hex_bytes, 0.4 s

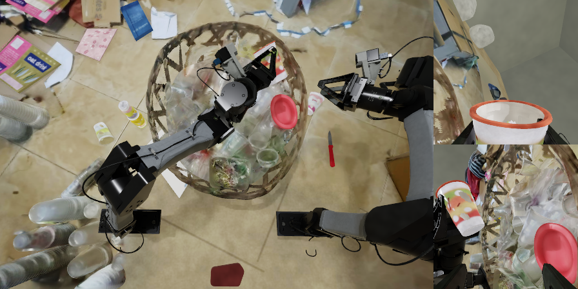R 289 505 289, -78 40 49, 53 83 16, 74. L 128 471 366, 50 -12 86, 29 -91 -30, 59. Camera 964, -1 97 25, 100 1 0

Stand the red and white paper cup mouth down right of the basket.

8527D28BC87480D83333469B8347FD692B0532B615
